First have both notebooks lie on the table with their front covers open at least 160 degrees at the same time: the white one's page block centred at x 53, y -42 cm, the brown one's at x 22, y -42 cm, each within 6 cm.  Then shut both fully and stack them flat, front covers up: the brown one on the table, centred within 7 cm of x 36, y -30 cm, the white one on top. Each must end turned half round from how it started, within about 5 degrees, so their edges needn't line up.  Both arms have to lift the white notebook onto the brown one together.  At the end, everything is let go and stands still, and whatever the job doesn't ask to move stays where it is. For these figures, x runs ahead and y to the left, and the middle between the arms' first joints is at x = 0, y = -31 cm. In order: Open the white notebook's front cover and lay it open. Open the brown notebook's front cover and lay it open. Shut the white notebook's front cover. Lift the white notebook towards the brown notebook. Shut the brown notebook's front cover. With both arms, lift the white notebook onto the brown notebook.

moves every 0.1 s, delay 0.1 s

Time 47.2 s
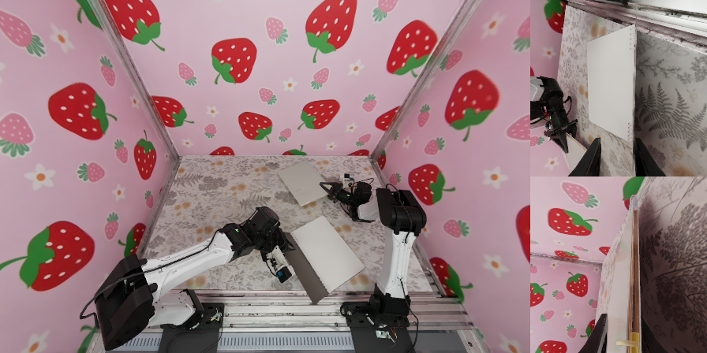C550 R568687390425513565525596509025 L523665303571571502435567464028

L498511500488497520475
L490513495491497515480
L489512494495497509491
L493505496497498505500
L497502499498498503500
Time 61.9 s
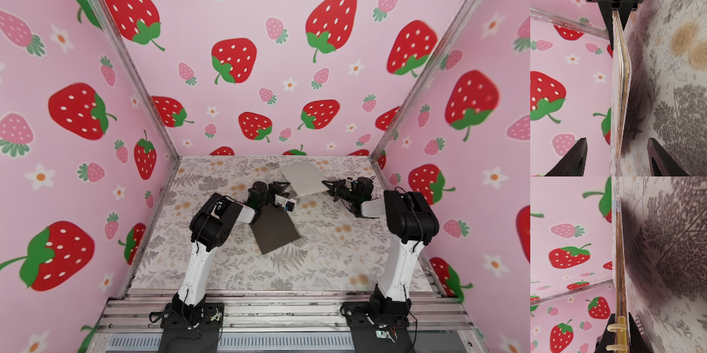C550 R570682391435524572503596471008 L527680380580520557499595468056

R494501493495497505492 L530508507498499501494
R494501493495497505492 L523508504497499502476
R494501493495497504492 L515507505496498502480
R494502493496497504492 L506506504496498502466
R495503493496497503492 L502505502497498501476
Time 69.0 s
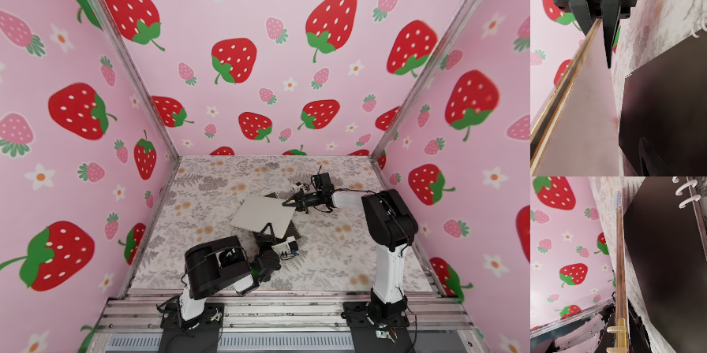C550 R519678355404527493528594479008 L505682331516517597522595479040

R506505512503506495492 L487495476501497493500
R506508510507504496492 L481494466501497493500
R506511509509503498492 L481492460501498493500
R505511506513502500492 L485476456502497493500
R503510502517500501492 L489460455502495492500
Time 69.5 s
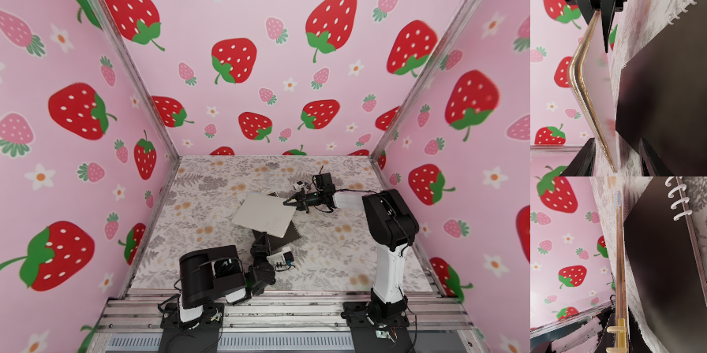C550 R520679357404528497528595483008 L500683321518519597520595478040

R500509499520498502492 L491454462502494491500
R499506498522497503492 L487464470501492494500
R499504498524497504492 L486486484501491500500
R499502498526497505492 L487498493501492503500
R499502497527497505492 L489500498501493501500
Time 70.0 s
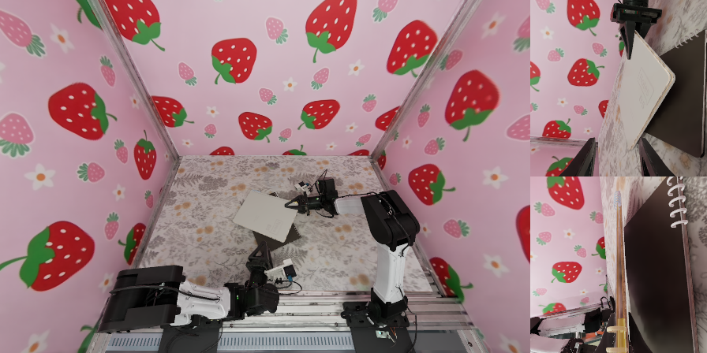C550 R522682356403524501524597500008 L499669307519517597526594479040

R499501498528497506492 L494495500502495497500
R499501498526497505492 L498491500502496494500
R498501499524497505492 L500489500503496492500
R497499499518498503514 L501490499502497492500
R497498500514498502510 L502491499502498493500
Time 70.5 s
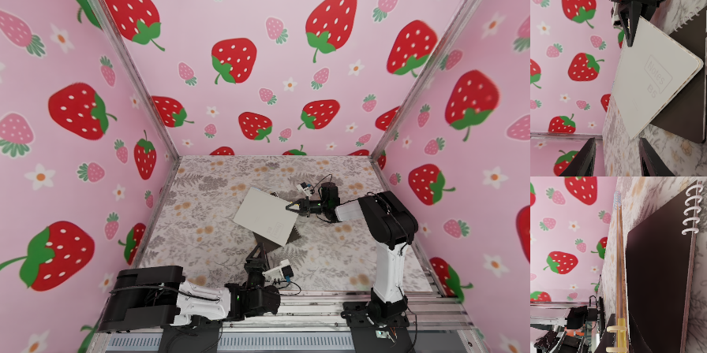C550 R523683354402518504518596522009 L497671307515517597523595480040

R497498500510498501508 L502494500501499495500
R497501500508498501500 L501496500500500497500
R497502500507499500500 L501498500
R497503500506499500500
R497500498508500498519
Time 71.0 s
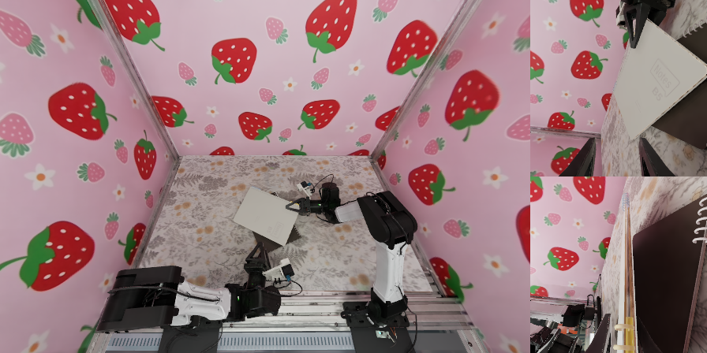C550 R523681354401515504516594529019 L497669307514515598529594482040

R496496496509501497519
R497500496514502494531
R496501496519502491521
R496505499525502489516
R497510502529501487505
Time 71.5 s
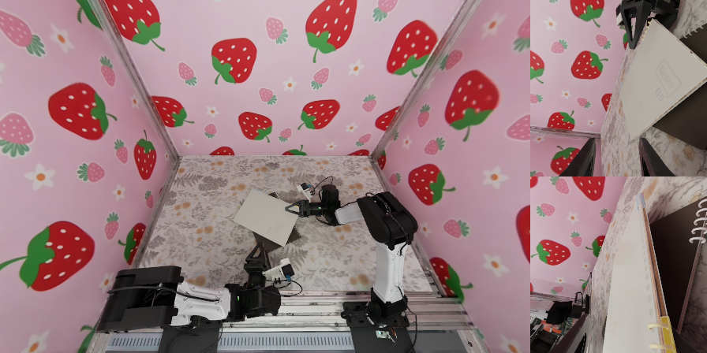C550 R523684353402519506520589541058 L497669307514515598529594482040

R498514503527501487500
R499515504523502488500
R502510508516502491500
R504506512509502494500
R506505516504502495500
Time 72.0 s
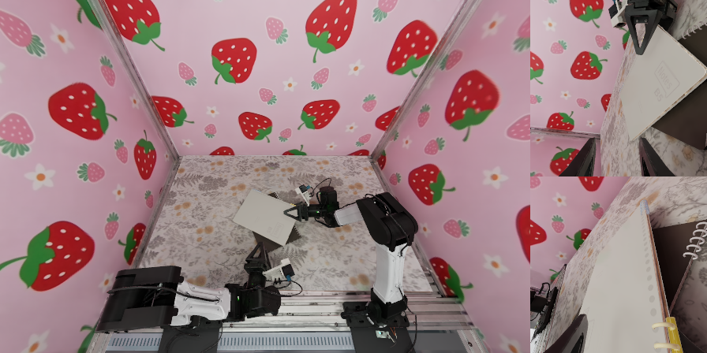C550 R522688353404526512527571565061 L497669307515515598529594481040

R507504520501502496500
R510503524500503497500
R511503524498502497500
R512490527497501498500
R514477529496500498500
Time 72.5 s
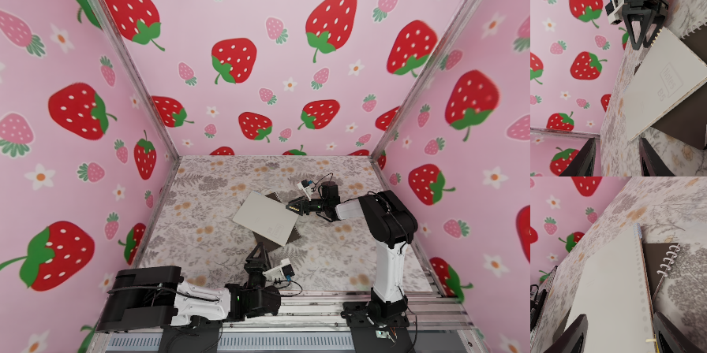C550 R525686362405527516530566568062 L497669307515515598529594481040

R525468526494500498500
R536465520493499498500
R536469510491499498500
R530470503492498498500
R514479494493498499500
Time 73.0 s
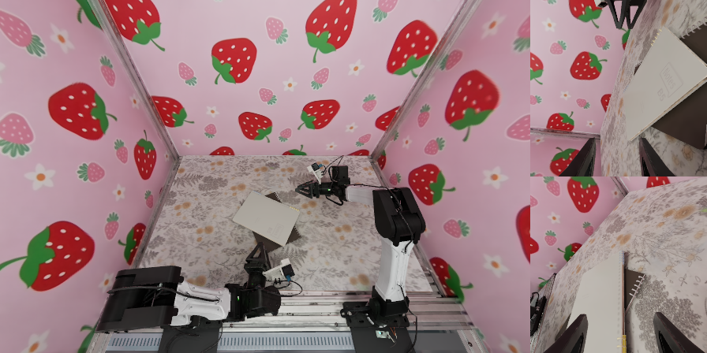C550 R538675376406527518532565569062 L497669307515515598529594481040

R502486489493497499500
R497491487494497500500
R497490491495498500500
R497488494497499500500
R497488495
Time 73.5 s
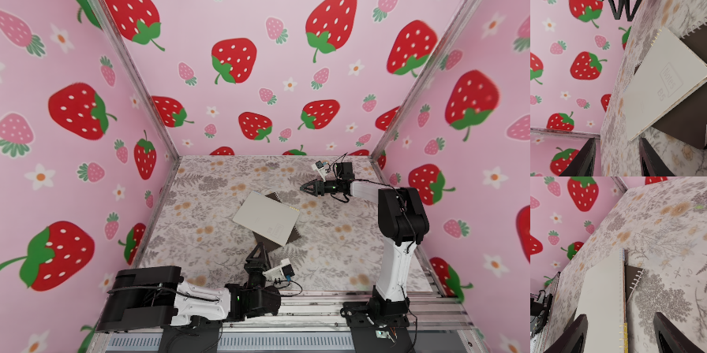C550 R541673375406529516532568566062 L497669307515515598529594481040

R497488496
R497490497
R498494498
hold
R500503500
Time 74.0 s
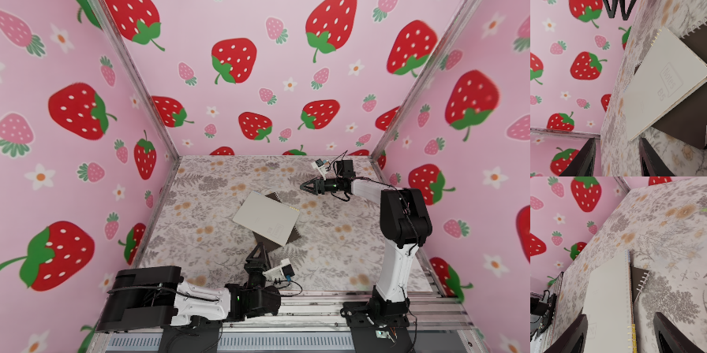C550 R540670374405529515531568566062 L497669307515515598528594481040

R500503500
R500502500
R500502500
R500502501
R500502501
R500502500
R500502500
R500502500
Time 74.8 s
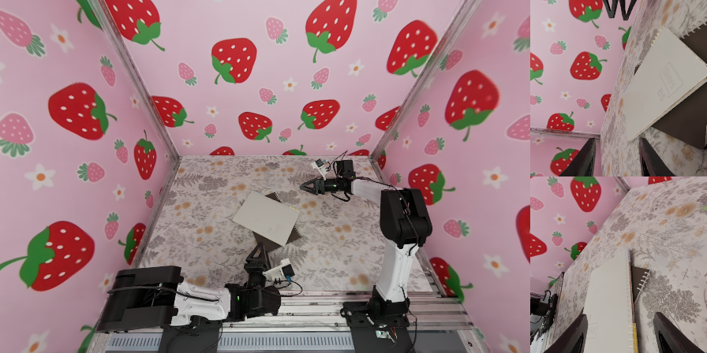C550 R540670374405529515531569565062 L497669307515515598528594481040

R500502501
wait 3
R500502500
R500502500
R500502500
R500502500
R500502500
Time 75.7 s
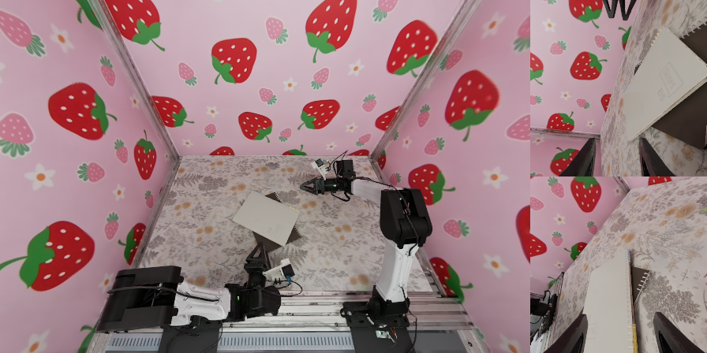C550 R540670374405529515531569566062 L497669307515515598528594481040

R500502500
R500502500
R500502500
R500502500
R500502500
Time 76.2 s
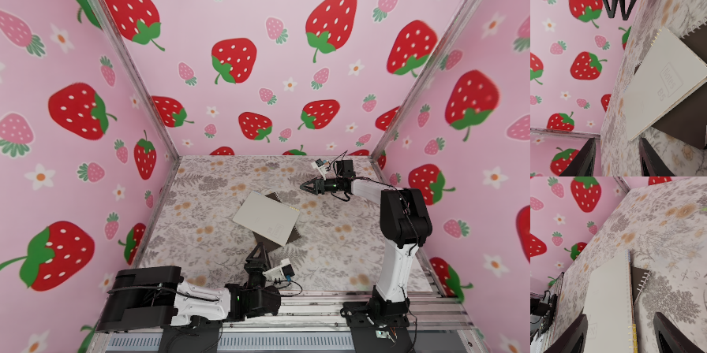C550 R540670374405529515531569566062 L497669307515515598528594481040

R500502500
R500502500
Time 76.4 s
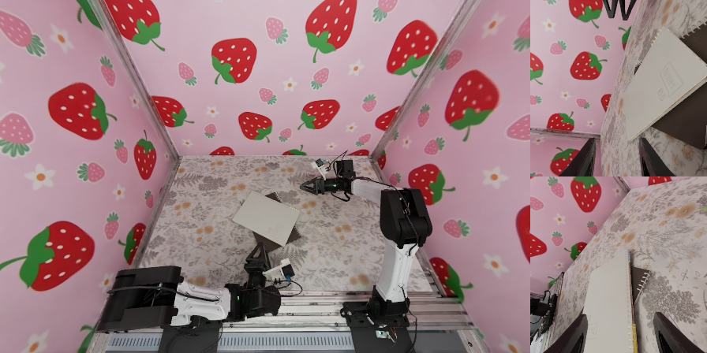C550 R540670374405529515531569566062 L497669307515515598528594481040

done
